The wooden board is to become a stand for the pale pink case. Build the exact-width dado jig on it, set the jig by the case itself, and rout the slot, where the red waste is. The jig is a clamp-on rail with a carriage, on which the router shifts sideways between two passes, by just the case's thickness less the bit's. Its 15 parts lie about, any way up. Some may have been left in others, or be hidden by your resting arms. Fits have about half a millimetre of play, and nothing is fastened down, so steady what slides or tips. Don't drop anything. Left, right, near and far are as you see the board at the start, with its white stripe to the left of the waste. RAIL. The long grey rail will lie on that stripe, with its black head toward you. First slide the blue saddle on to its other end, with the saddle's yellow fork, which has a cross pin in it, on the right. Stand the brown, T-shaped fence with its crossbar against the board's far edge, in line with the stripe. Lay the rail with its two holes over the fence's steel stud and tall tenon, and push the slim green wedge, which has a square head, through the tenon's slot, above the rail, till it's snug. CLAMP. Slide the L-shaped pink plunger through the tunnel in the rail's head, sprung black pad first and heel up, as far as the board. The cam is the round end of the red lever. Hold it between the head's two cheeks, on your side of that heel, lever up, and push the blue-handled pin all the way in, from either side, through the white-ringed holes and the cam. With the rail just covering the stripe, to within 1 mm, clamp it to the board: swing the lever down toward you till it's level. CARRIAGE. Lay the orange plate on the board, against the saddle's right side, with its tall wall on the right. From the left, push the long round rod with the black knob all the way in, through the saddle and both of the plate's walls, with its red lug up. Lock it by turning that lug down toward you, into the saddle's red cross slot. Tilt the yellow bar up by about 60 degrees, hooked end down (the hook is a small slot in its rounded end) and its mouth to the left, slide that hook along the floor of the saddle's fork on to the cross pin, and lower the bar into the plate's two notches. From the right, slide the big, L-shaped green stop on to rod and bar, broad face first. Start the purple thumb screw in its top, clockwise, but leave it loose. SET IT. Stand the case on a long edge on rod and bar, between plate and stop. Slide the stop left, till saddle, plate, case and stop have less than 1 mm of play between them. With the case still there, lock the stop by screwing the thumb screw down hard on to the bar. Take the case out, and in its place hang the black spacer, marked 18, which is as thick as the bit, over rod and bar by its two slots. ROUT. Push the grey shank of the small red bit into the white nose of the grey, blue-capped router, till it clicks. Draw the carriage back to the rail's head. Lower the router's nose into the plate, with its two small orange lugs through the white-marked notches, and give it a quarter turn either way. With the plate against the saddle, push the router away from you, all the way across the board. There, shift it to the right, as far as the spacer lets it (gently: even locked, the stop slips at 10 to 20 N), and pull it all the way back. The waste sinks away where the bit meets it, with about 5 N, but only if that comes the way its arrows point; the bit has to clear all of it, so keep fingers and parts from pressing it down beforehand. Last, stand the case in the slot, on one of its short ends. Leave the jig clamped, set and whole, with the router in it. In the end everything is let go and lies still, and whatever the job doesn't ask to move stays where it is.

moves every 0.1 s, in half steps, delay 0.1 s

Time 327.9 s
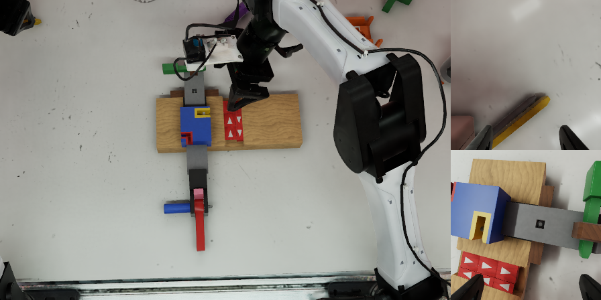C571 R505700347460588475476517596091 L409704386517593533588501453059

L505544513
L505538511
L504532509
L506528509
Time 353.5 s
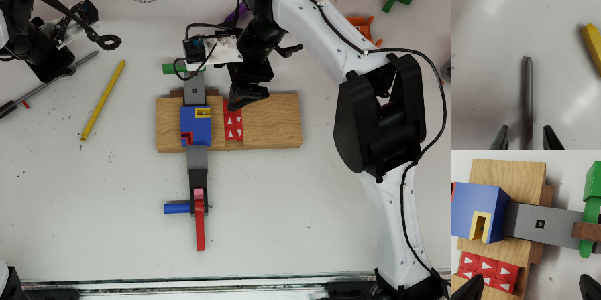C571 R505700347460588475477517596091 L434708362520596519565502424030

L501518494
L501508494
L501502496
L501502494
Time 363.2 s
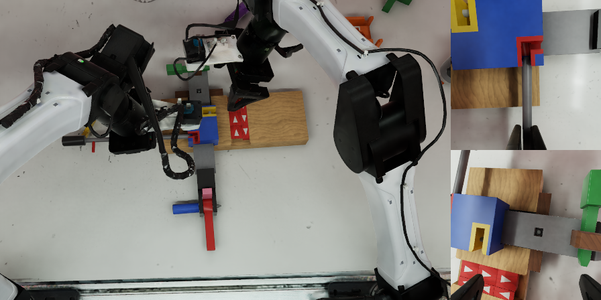C571 R505700347460588475477517596091 L477699324531595503506501400008

L525502500
L533500500500496500494
L535500500
L529500501500494500494
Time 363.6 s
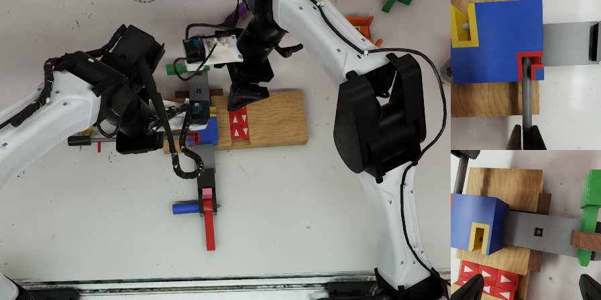C571 R505700347460588475477517596091 L480699324529596503507501400008

L521500503
L519498503
L519500503
L524498504
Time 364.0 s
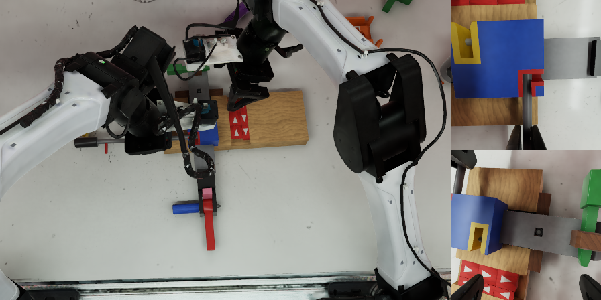C571 R505700347460588475477517596091 L482699324529596503508501400008

L526498504502496500494
L522500505
L514500505
L510500506
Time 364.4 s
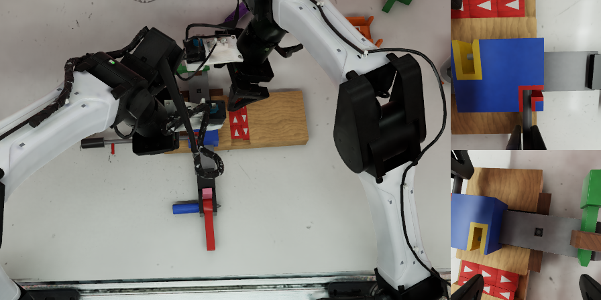C571 R505700347460588475477517596091 L485699324528596503509501400008

L505500505
L505500505
L505500505
L505500505
L505500505
L503500505
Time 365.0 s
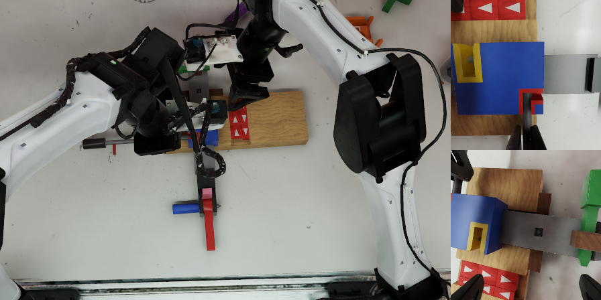C571 R505700347460588475477517596091 L486699324529596503510501400008

L503500505
L501500504
hold
hold
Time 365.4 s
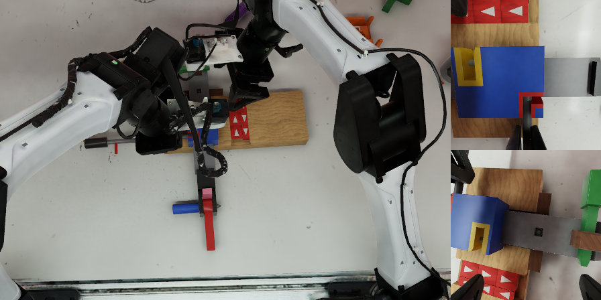C571 R505700347460588475477517596091 L486699324529596504510501401008

hold
R527498510501518496500 L499500502500500500517
R552496518504534491500 L498500500500500500517
R582488525507556486500 L492486502500498500513
R599470544517570484500 L483480496
R611460557523586484500 L477466491495498503500
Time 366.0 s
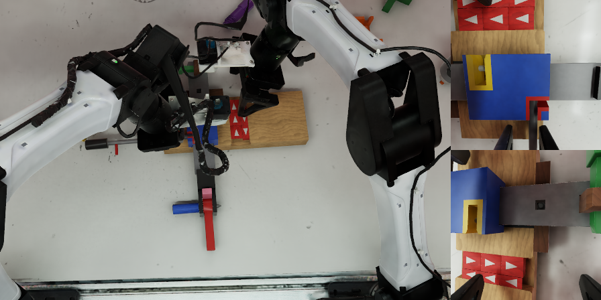C571 R513703346462590478493522597091 L487698326530595506510503401023

R617462564526596481500 L472454486495500503500
R623470565525604484495 L473462484495500503500
R628474567525608486495 L475472481495500503500
R628472569528610489500 L481484480495502503500
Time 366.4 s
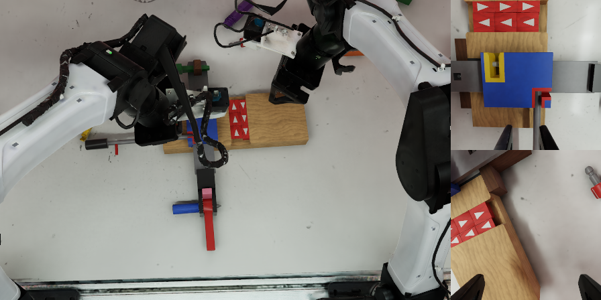C571 R533698352466594501539513591089 L486694327530595506511503401023

R630470569529612493500 L481490480495502503500
R629466571533612498500 L484490483
R631462571535614500500 L484490485
R630460569538612503500 L486490487
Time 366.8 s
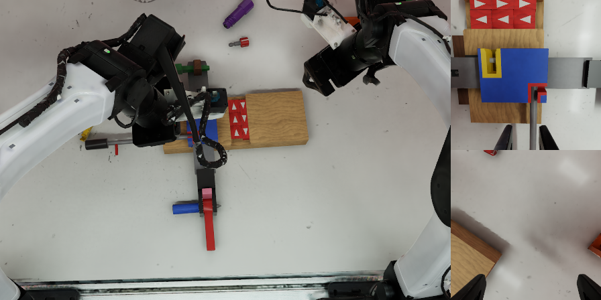C571 R553697358478595524581505558087 L485693326529595505511502401023

R632458567541612506500 L489494490
R592462556536582504500 L494500493
R555466546529550501500 L499504494
R524468537522526499500 L499506496
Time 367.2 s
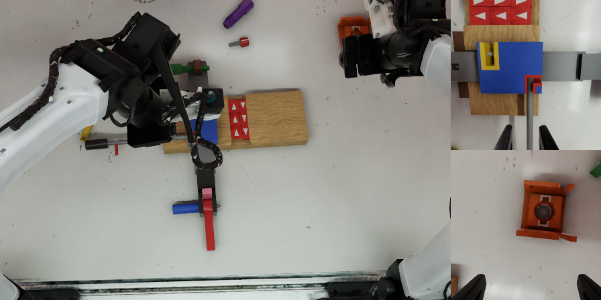C571 R571695363493591541599502514087 L484691325529596505511502401023

R511472526518512498500 L499506496
R507476521514508499500 L499506496
R507476519514506497500 L499506496
R506480515512504497500 L500504498
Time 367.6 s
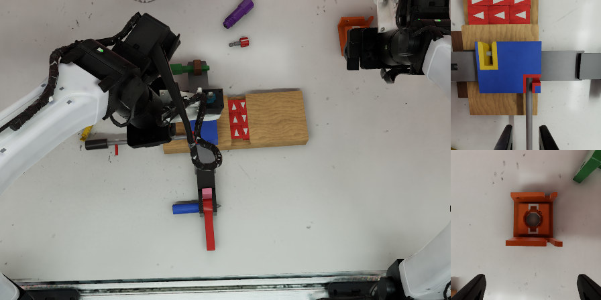C571 R573694365495590544600502507087 L484692324529596505510502401023

R503484512510502498500
R501492506
hold
hold
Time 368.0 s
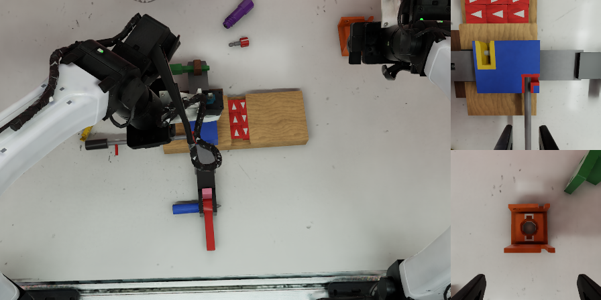C571 R574691367497587550600501505087 L484692324529596504510501401023

R498504499
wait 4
R498516507
R495530514
R495542522
R496554524
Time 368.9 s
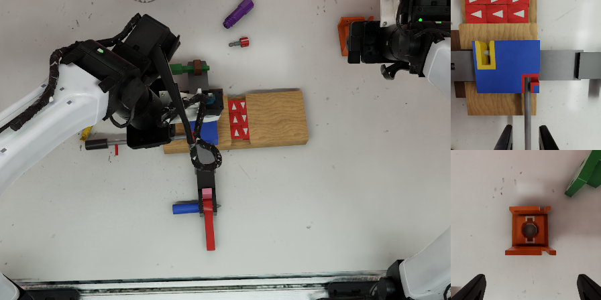C571 R573691368497586551600500506087 L484692324529596504510501401023

R499560521494500499500
R499546515
R499536515
R499530515
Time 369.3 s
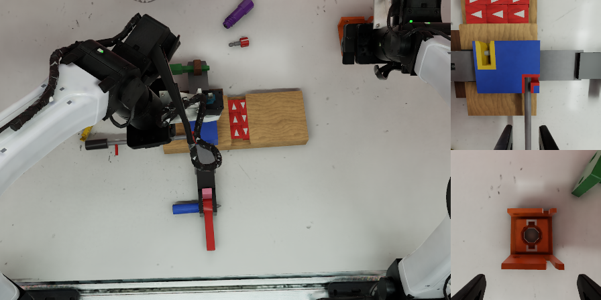C571 R573697371497587550600500506087 L484692324529596504510501401023

R502534516
R502536516
R502536516
R500532516
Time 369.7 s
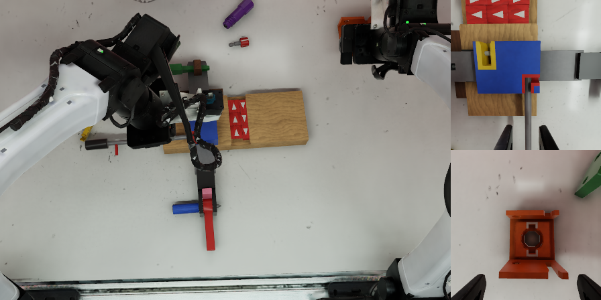C571 R572700372497587550600500506087 L484692324529596504510501401023

R502524516
R501520514
R501516512
R500514510
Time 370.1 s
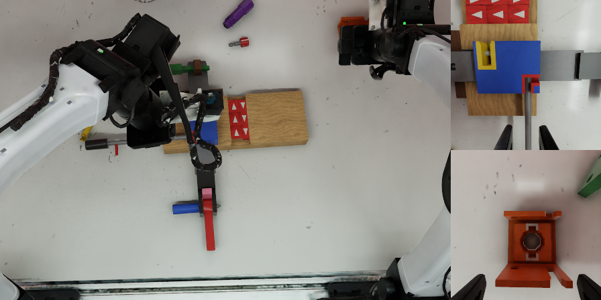C571 R572701373497587550600500506087 L484692324529596504510501401023

R500514510
R500514510
R502512508
R501504506
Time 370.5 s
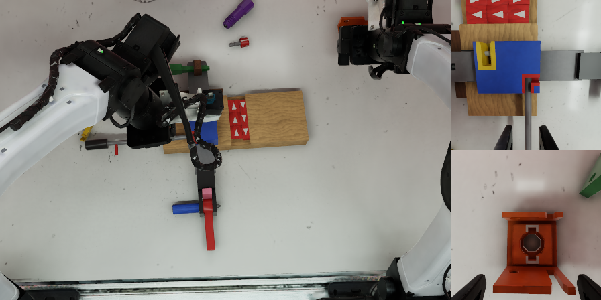C571 R572703373497587549600500506087 L484692324529596504510501401023

R501498504
R501496504
hold
hold
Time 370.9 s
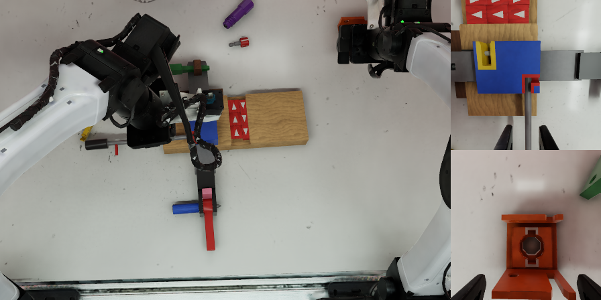C571 R573703374497587549600500506087 L484692324529596504510501401023

hold
hold
R500502498498500500460
R500502498498500500460
R501502498498500500460
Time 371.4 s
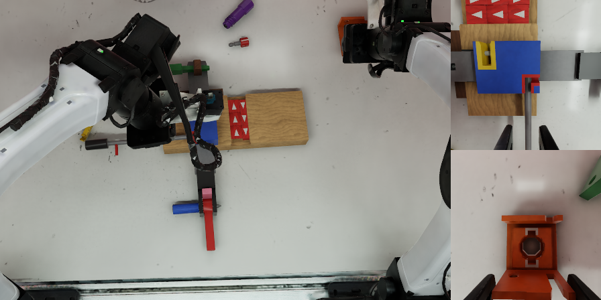C571 R573703374497587549600500506066 L484692324529596504510501401023

R500502498498500500460
R500502498498500500460
R500502498498500500460
hold
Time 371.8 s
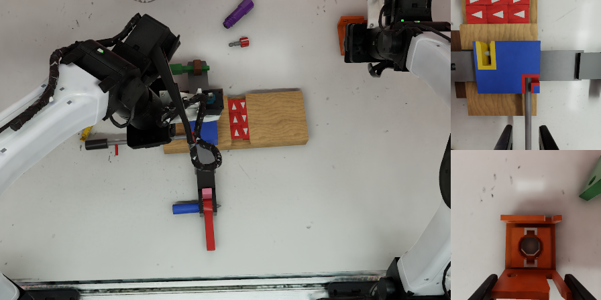C571 R573703374497587549600500506063 L484692324529596504510501401023

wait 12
R501488498
R501474498
R500474498
R500476500
